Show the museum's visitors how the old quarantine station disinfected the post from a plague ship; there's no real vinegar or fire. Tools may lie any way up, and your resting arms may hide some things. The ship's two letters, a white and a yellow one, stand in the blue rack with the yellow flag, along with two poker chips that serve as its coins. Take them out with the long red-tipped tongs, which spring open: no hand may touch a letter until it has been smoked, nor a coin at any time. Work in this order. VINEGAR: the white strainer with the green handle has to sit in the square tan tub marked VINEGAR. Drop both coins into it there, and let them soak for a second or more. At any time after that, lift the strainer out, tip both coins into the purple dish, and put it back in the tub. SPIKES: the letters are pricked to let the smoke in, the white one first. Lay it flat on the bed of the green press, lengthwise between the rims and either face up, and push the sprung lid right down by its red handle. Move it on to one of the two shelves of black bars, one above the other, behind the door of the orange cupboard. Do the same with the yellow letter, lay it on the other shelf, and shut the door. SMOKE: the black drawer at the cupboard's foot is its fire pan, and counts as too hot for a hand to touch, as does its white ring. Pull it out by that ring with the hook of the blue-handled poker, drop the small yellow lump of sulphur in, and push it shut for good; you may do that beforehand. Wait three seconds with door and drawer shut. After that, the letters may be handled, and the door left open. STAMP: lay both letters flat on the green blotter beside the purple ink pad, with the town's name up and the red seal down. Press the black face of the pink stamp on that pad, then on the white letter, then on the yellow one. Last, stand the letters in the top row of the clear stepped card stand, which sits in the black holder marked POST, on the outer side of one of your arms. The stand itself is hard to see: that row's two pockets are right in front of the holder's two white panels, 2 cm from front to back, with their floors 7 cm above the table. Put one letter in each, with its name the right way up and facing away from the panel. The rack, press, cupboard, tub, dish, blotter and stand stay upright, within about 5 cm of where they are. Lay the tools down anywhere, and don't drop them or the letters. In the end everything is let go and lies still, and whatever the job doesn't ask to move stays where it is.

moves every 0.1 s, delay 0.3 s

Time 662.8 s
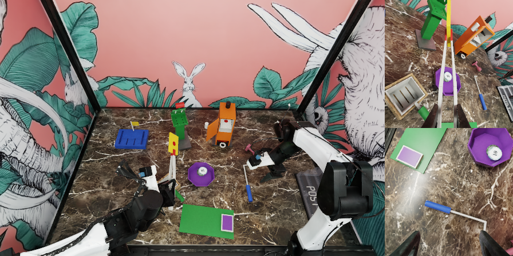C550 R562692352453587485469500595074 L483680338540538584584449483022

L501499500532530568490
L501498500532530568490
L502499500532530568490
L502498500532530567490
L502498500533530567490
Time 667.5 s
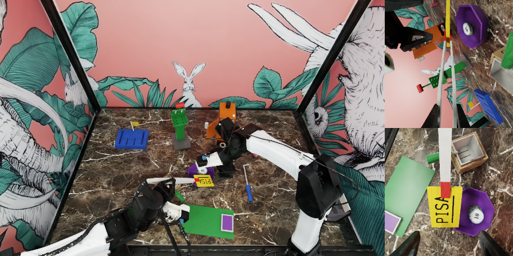C550 R516692350453587485469499595074 L481680339539538584452586483022

R488509496498500504500
R491506496498499503500
R491504497499499503500
R491504498499500503500
R491505497499500503500
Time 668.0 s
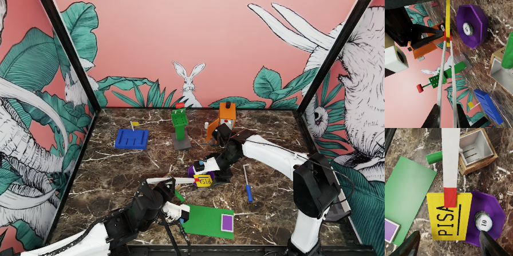C550 R514697348453587484469501595074 L481680339539538584452586483022

R492506496
R493506497498499502500
R494506498499499501500
R495504499
R496501499
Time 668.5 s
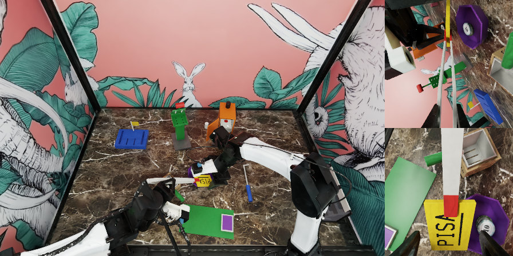C550 R512699348452586484469501595074 L481680339539538584452586483022

R497500499
R498500499
R498500498
R498500498
R498499498499500501467
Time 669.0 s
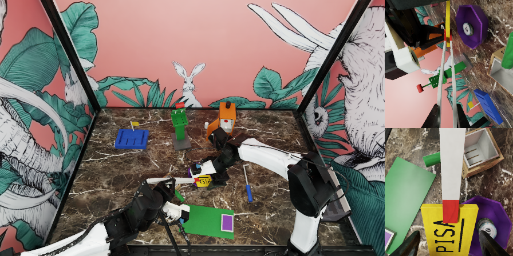C550 R511700348453586484469501595074 L481680339539538584452586483022

R498499499499500501467
R499499499499500501483
R499499499499500501493
R499499499499500501493
R499499499499500501493
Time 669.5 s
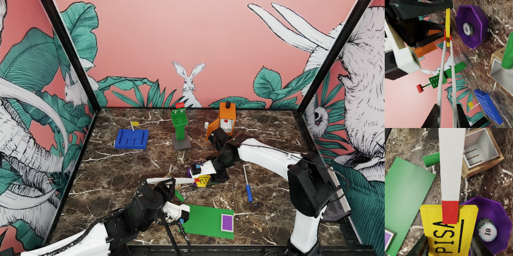C550 R511701348453586484469501595049 L481680339539538584452586483022

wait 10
L500500500500500500514
L500500500500500500509
L500500500500500500505
R503502502
R503502503502500497490
R503502503502500497490
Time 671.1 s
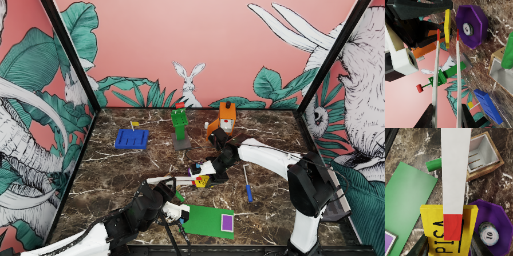C550 R510700347450585481468502595049 L481680339539538584452586483033

R503502503502500497490
R503502503502500498490 L492497496499501501500
R502502503502500498504 L485495493498502502500
R501501503 L483494491498502503500
R501500502501500499490 L480489491498502503500
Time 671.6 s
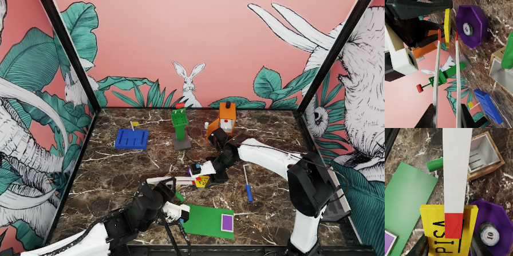C550 R510700347451585481469503595049 L481680339539538584452586483032

L479482492499502502500
L484483494
R499499501501500501504 L494489495500503502500
R499498501 L502498495498504504500
R499498501501500501490 L503499497499504503500
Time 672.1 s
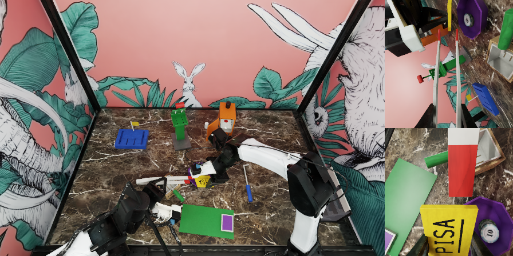C550 R511701347452586482469502595049 L471674337537535586456588483032

R499499501 L502497498499503502500
R499499501 L503495498500503501500
R499499501501500501504 L502494498
L502494499
R499499500500500500490 L501497500
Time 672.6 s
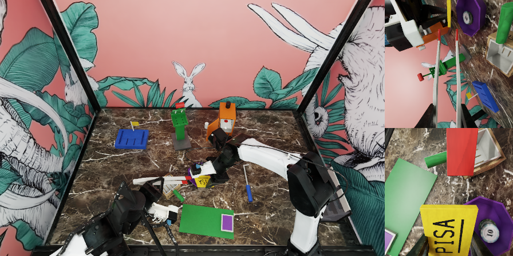C550 R511701347452586482469502595049 L471675336539537584453587483032

hold
hold
R500499499500500500504
hold
R500499499500500500490
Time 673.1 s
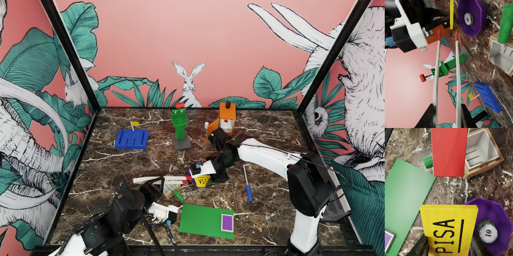C550 R511701348452586483469502595049 L472673336539537584453587484032

hold
hold
R500499499500500500504
hold
R500499500489519497490
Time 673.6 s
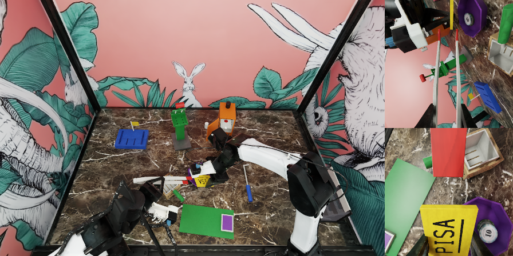C550 R511701347452586483469502595049 L472673336540537584453587484032

R500499500479537493490
R501499500470552491504
R501499500466560489500
R500499500463564488490
R501499500462567488490
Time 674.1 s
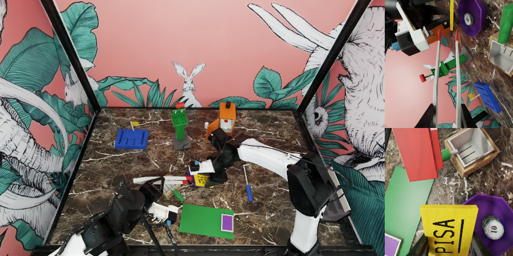C550 R511701348452586483493516598049 L472673336540537584453587484032

R500499500462568488504 L500497513505505496500
R500499500462568488500 L500494527510510492500
R500499500462568488490 L503492536514516488500
R501499500462568488490 L515491533517524487500
R500499500462568488504 L525484530520531486500
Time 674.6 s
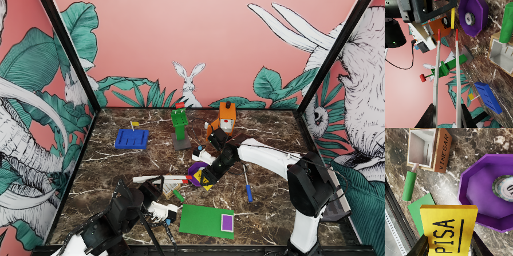C550 R511701348452586483559547566049 L470673338539535585455588484032

R501499500462568488500 L526476529524532485500
R503502485476550486490 L524469523526529485500
R506505471490532483490 L520465517527525486500
R507505467499517484490 L517464506525521488500
R508504469505511483490 L512466500521515491500
